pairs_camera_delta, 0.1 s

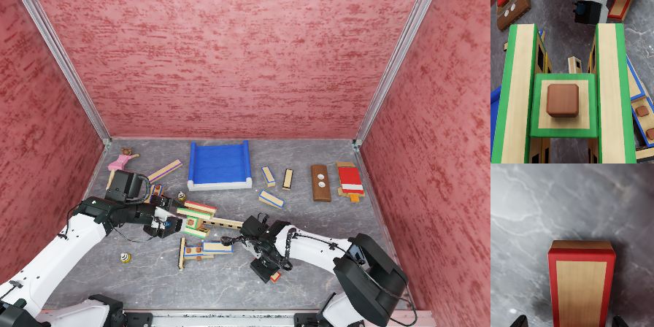R 71 338 851, -3 64 77, 71 -53 46, 56. L -186 158 774, 72 24 65, -23 97 -10, 62. Camera 893, 0 -64 -77

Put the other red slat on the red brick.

R: position x=+5 y=+1 z=+5 rotation rx=+0.4 ry=+1.1 rz=-0.9 grip=+1 | L: grip=-41
